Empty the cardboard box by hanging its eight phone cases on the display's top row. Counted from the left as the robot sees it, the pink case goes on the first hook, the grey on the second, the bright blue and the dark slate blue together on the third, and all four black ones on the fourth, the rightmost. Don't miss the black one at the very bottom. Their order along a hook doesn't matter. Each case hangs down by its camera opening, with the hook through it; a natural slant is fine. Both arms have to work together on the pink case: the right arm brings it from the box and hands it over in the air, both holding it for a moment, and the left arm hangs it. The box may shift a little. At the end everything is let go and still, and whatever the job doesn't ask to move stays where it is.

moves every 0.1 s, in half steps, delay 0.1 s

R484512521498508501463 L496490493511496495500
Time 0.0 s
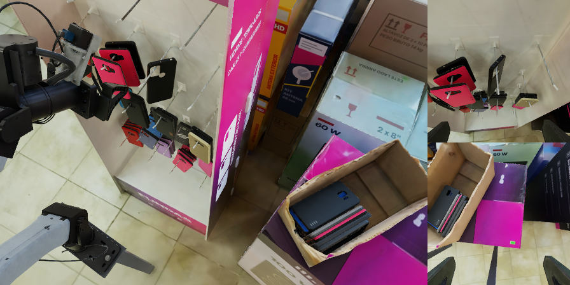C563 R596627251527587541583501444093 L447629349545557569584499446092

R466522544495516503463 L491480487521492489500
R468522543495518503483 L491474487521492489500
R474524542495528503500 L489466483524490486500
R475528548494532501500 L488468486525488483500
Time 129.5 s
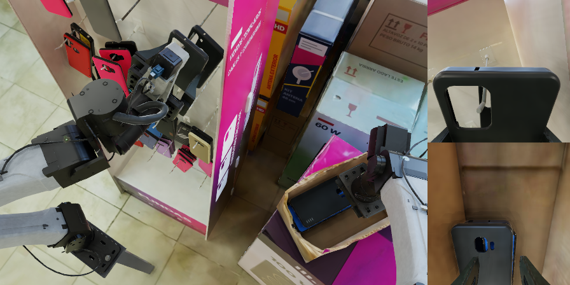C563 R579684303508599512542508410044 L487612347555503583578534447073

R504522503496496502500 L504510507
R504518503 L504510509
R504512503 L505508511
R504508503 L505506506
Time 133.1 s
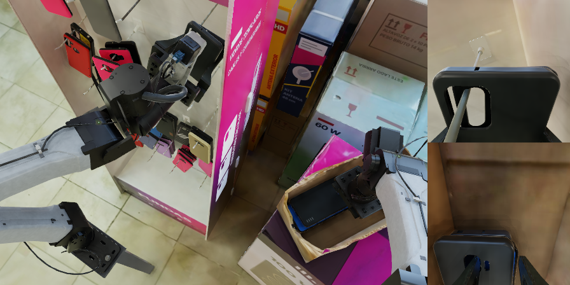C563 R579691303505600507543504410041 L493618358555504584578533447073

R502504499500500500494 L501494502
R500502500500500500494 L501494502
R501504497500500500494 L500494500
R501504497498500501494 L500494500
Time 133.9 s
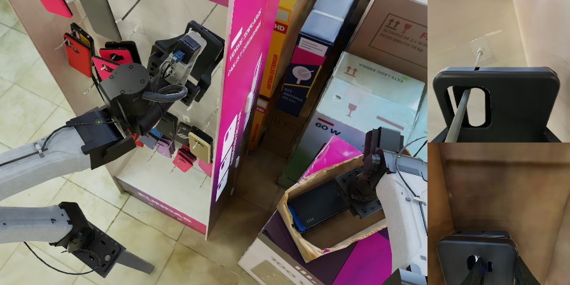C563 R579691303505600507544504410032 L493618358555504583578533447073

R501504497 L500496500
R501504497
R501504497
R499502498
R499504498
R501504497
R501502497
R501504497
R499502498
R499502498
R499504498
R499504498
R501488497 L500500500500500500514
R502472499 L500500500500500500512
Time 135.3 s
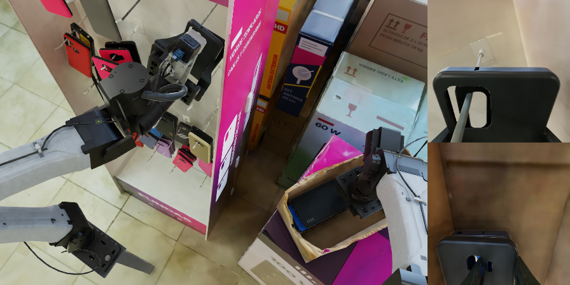C563 R579691303505600507544504410032 L493617358555503583578532447075

R508454498 L500500500500500500508
R514442502501500497500
R526436494
R537430488502500495500
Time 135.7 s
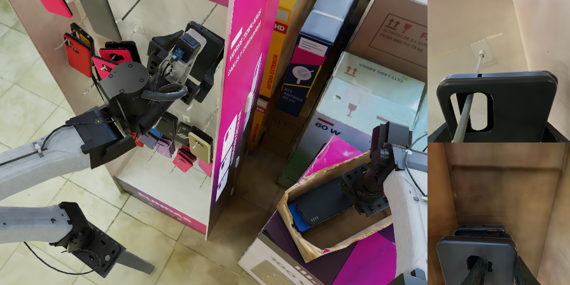C563 R581685303505600506543503410032 L493617358555503584578532447085

R538420490504498489500 L494504487
R536410495505498484500 L485506474
R525422501506498481500 L484508472
R519418502513492480500 L476516461
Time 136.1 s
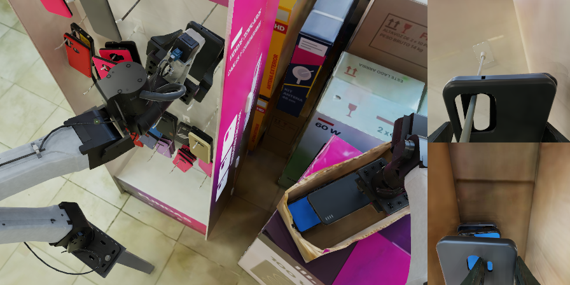C563 R586675301508600506543502410032 L493615358555501583579532447085

R513410498519486479500 L472536454496500506500
R507410496520486481500 L475544459495498507500
R501400493529480486500 L466540450496496506500
R495404494534474487500 L460542437496496506500
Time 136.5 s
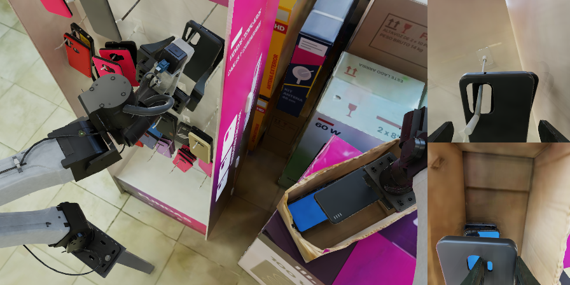C563 R588667302513598513548505413032 L489613351557499582578531446085

R492432488525478492500 L465542453496494506500
R482444482523474497500 L467534452494502505507
R472452485526468498500 L474542444491512509507
R461448484531464500500 L489538443489526505500
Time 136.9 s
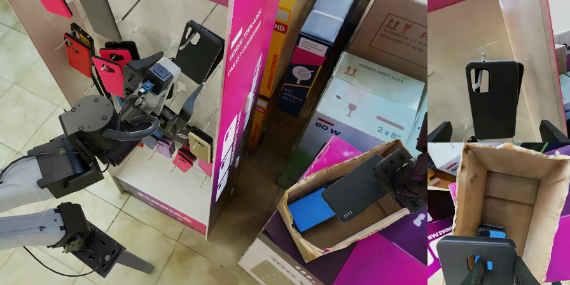C563 R588657303516594530558515420032 L485614341559500581577532444090

R450438485536460500500 L504528453489536501500
R441438485538460499500 L522534460486544503500
R432446485536458500500 L531534460484550504500
R428454485534458501500 L534526456482552500500
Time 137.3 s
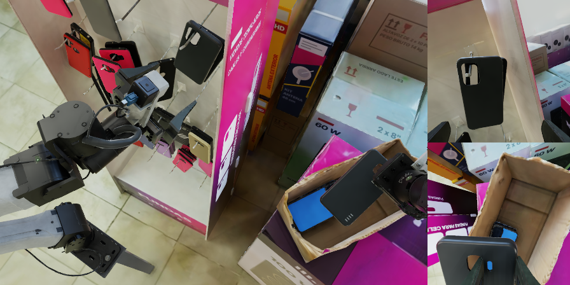C563 R583649303511586550572528436032 L484615335570504571567531432091

R422458488534456501500 L532514453483554497500
R419458487534456501500 L530504449485556496500
R417458486536456500500 L529498447484556495500
R413456488536456500500 L530494445484558495500
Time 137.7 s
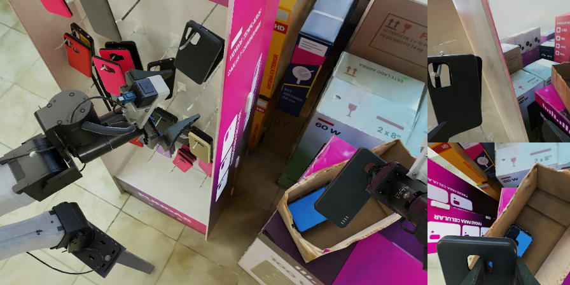C563 R576642303502574567582537457032 L487617331584508553550526417091

R411458487534454501500 L530498445485558496500
R411458487534454501500 L531504446484558499500
R410460485536454500500 L529504447482556500500
R410460485536454500500 L525498447483556497500
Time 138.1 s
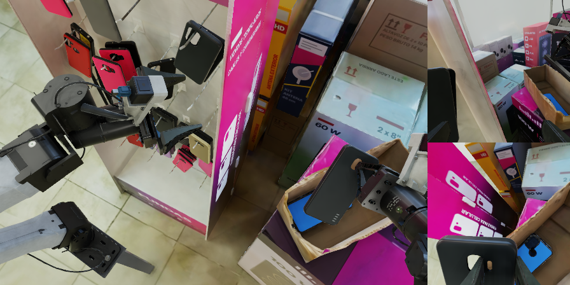C563 R567636304490559580589541481032 L491616326595508530528520406091

R411460482534454501500 L522496446483556497500
R410462480534452501500 L521496447485556496500
R410464480534452501500 L518492446485554496500
R409464479533452499500 L516494447483554497500
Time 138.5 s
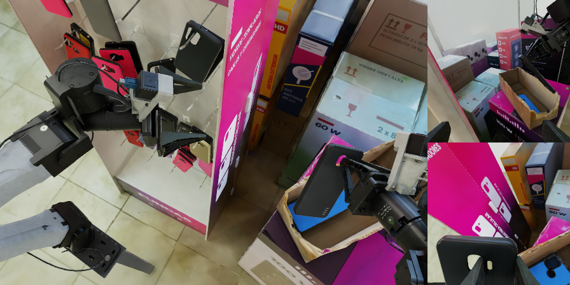C563 R557629304474542587591540507032 L495616321599509504503513401091

R410464476533454499500 L514490448485554496500
R409462474533454499500 L513494451484554499500
R411464473533454499500 L512496453484552499500
R412466472533454499500 L511494454484552499500
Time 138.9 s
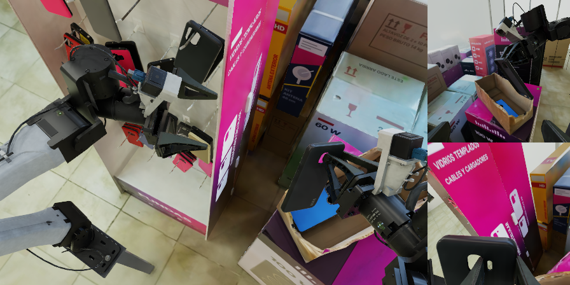C563 R547622305458525587588534533032 L499615316597507478478507403091

R414468471531454500500 L510496453485552501500
R413470470531454500500 L516498447483552502500
R416472471530454501500 L521500445483550502500
R422484474524456499500 L527506442483540506500
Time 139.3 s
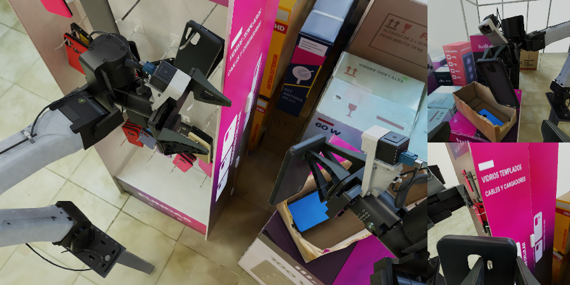C563 R537613304441507580580520557032 L502613311590502456456506411091

R431498479516460501500 L527512451483526511500
R440506483510466502500 L525508461488516508500
R456514484501476502500 L519504475493508504500
R462514483499478503500 L519504484495504503500
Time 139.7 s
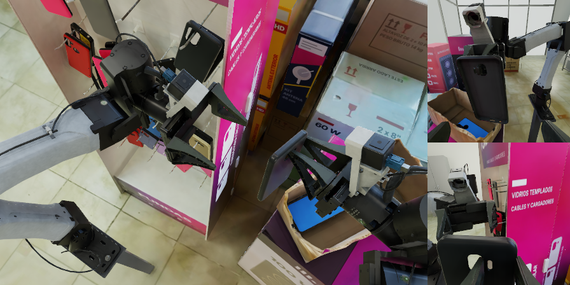C563 R529609303428497570569508572032 L506614304582501443443501418091

R466508486502480504500 L518508487494500505500
R464508487502480504500 L521510487494500505500
R464510487499482503500 L521508489496498504500
R465508488499484503500 L521508492496496504500
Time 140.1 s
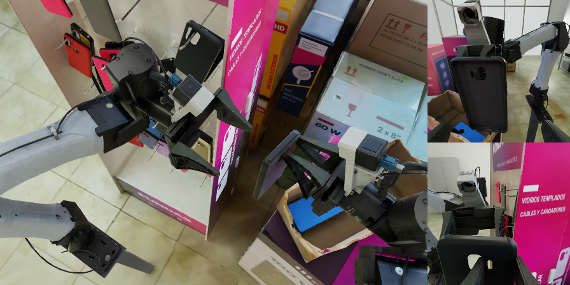C563 R526607302423494564564503577032 L508614301581501441441501419091

R467504488501484502500 L521508492496496504500
R470504488501486502500 L519508493496496504500
R477506489499488503500 L516508496496496504500
R481506489496490502500 L513508500496496504500
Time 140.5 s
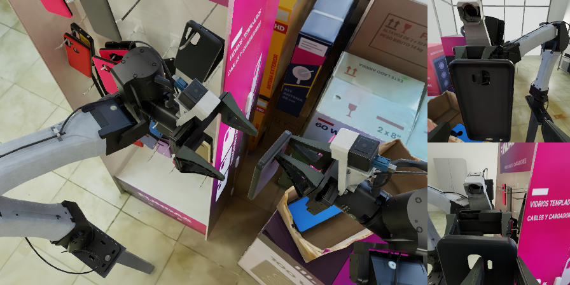C563 R523607302420492560560500580032 L510614300580501441441500420091

R484508490495492503500 L512506501497496504500
R485508492495494503500 L511506499
R485508492493494504500 L508506498
R485506492495494503500 L508508498
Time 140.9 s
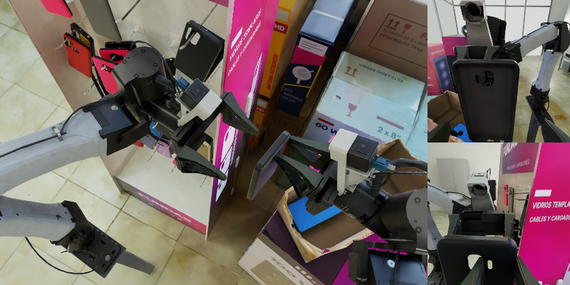C563 R523607302419492559559500581032 L510614300581501441441500419091

R485508492495494503500 L508508498
R485506492495494503500 L508508498
R485506492495496503500 L508508498
R485506492495496503500 L508508498
R485506492495494503500 L506506499
R485506492495494503500 L505506502
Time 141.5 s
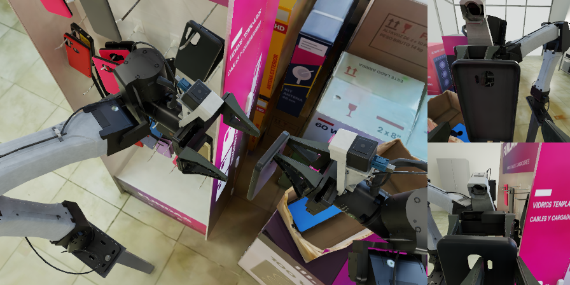C563 R522607302419492559559500581032 L511614300581501442442499419091

R485506492495494503500 L503504501
R485506492495494503500 L503504501
R487506491495496503500
R487506491495496503500
R487506491495496503500
R484506490495494503500
R484506490495494503500 L513504496496506497500
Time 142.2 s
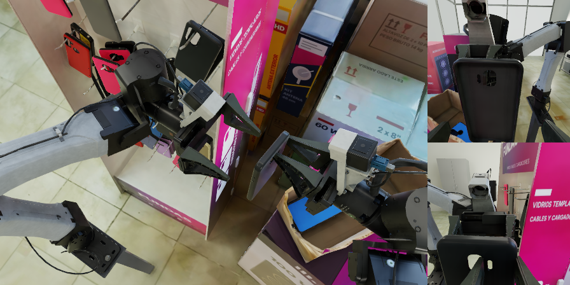C563 R522607302419492558559500581032 L511615300582501442442498418091

R489506492496496502500 L525506492496510493500
R490506494 L533514490491514496500
R489506492 L532520488487516502500
R489506492 L528524484486514507500
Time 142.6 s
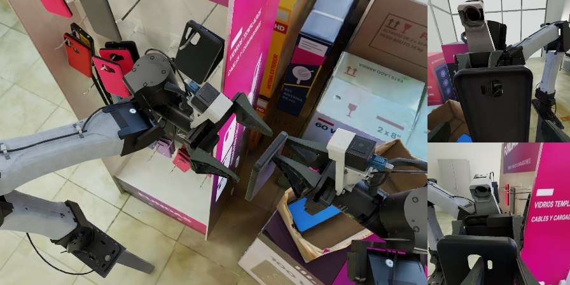C563 R522607302419492558558501581032 L516614300579496439439506421091

R489506492 L523522479488512508500
R491506491 L519514475491508504500
R492506493 L519510475495504503500
R492506493 L513506487
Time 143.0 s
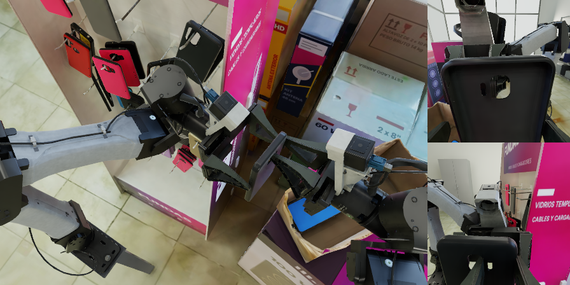C563 R521607302419492558558501582032 L521618296575495434434502424091

R494506492 L509504496
R494506492 L504502504
R495506494 L504502503
R495506494
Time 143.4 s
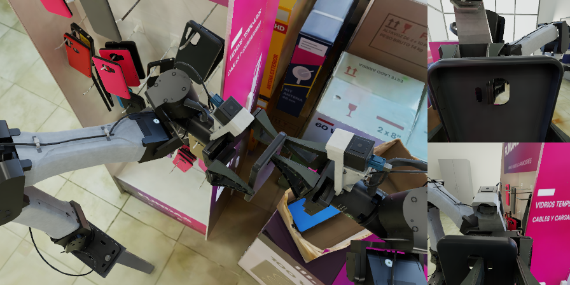C563 R521607301419492558558501582032 L522618295575494434434501425091

R495506494
R495506494 L501502502498500501470
R495506494 L501502502498500501470
R494506492 L502500504498498501486
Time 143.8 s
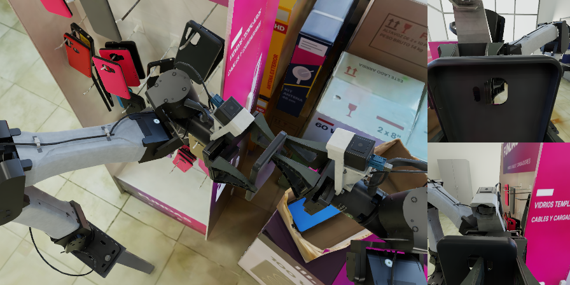C563 R522607302419492558558501581032 L522618294575494434434501425077

R494506492 L501500502498498501486
R494506492 L501500502498498501486
R494506492
R494506492
R494506492496496502514
R494506492496496502508
R494504492 L502500504
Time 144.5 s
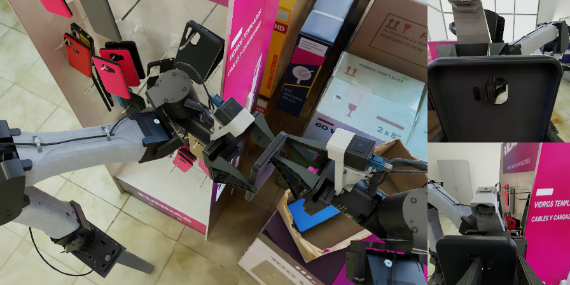C563 R522607302419491558558502581040 L522618294575494434434501425077

R494504492 L502500504
R495504494
R495504494
R495504494
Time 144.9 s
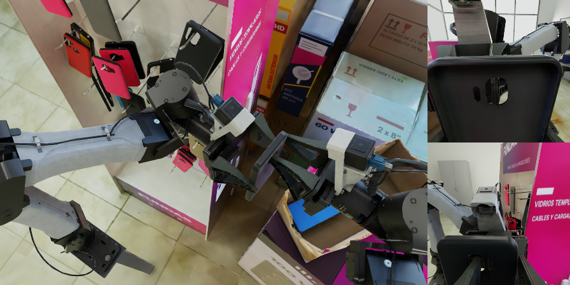C563 R522607302419491558558503581040 L522618294575494434434500425077

R506504486
R519506475
R539510462
R554510455497498499500
R556516465486512498522 L485496514500484500490
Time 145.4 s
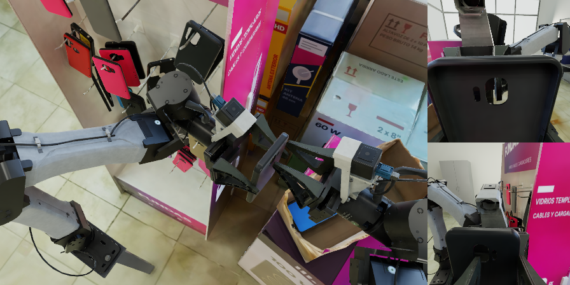C563 R524609298419492557557503582040 L523618294575494435435499424077

R548518476478522500522 L468494525500470500490
R543516487479532497510 L453490530502458499490
R545516500481540494500 L449482532506452495490
R550520511480546492500 L450486534507450496490
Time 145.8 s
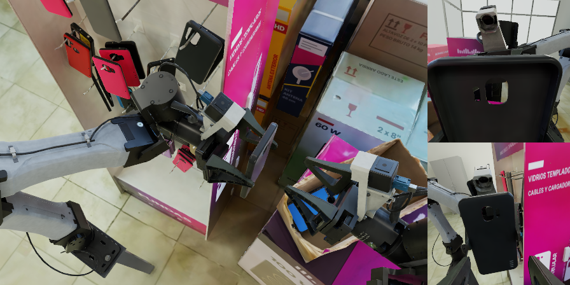C563 R530615293423501563562521576061 L519617298585495448448495415077

R555518515482548491500 L454492539506448499490
R557516516481550489500 L456496542506448499490
R557516516479550490500 L454496543506448499490
R556510514479550490500 L455498545506446499490
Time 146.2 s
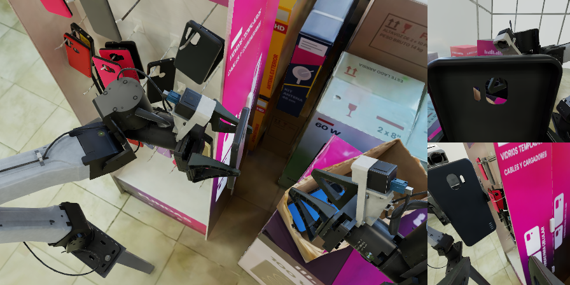C563 R534622293436516575575534557061 L511614303596495472472495404077

R556504514479550490500 L455498545505446502490
R554498513479548490500 L455500545505446502490
R552490514481548489500 L454500543505448502490
R552488514479548490500 L454504543504448503490
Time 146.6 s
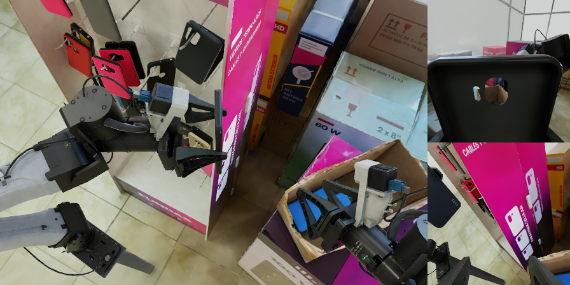C563 R540631293453533582585541532061 L503612310600496501501495400077

R553488512479548490500 L455504540504448504490
R555490512479548493500 L455506540503448505490
R556498514477548494500 L454504541503446505490
R555504517474548493500 L451502545503446505490
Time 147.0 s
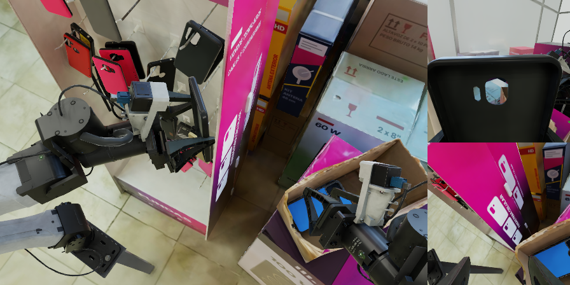C563 R545635292470549582590543507061 L496610316596497528528495404077

R555508515474548493500 L449498546504444504490
R555504515474548493500 L446494545504444504490
R556504514474550493500 L445490543504444504490
R556502514474548493500 L444484544504444504490
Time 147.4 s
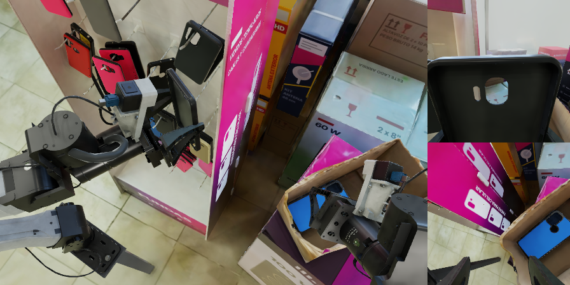C563 R550641292486565574589541481061 L489611321585500553553496415077

R555504512474548493500 L441476543504444503490
R555504512476548492500 L445470552505446502490
R554504513476548492500 L452470560505448502490
R553506512476548492500 L476482564505464502490
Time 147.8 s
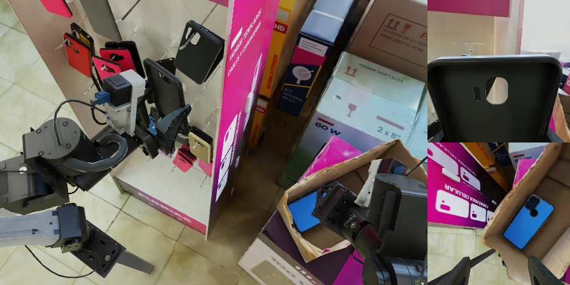C563 R555646292501580561583533455061 L481610328566501575575497434077

R552506514476546492500 L503494564504478503490
R549512513474546493500 L520498557504492503490
R550516515475544495500 L531496549
R546534515475542495500 L526488525504508500490
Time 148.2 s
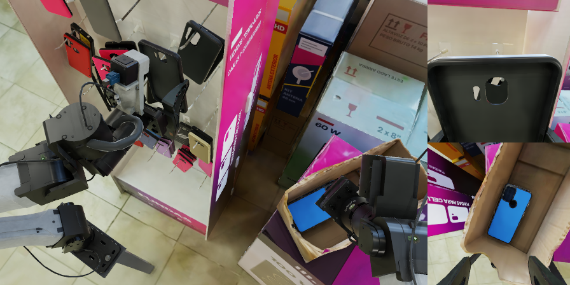C563 R560652291511590542571522433061 L480612340552502586586498448077

R544546516474542497500 L521482503504512500490
R541552515477538498500 L515476490506514499490
R538548517482532500500 L511474490505512497490
R537536515487526500500 L511474490505512497490
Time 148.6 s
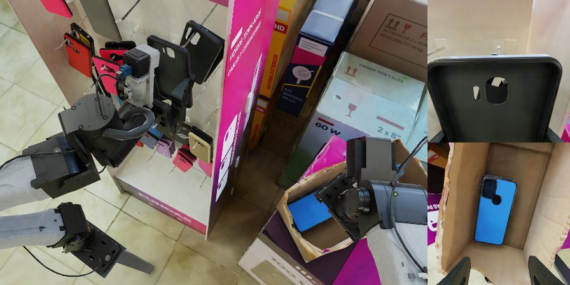C563 R562663292514597522559510420061 L482614343551503586586499449077

R534514514494520496500 L509474491505510497490
R531510513496516496500 L509474491505510497490
R529508512496514497500 L509474491505510497490
R529512512494514496500 L509474491505510497490
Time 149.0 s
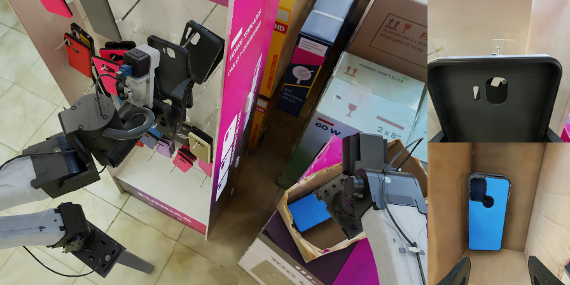C563 R564669292514598514552505415061 L482613343552503586586499448077

R529512512494514496500 L509474491505510497490
R525508514496512497500 L509474491505510497490
R527506513498510496500 L507478492506508499490
R527504513498510496500 L504488496504506500490
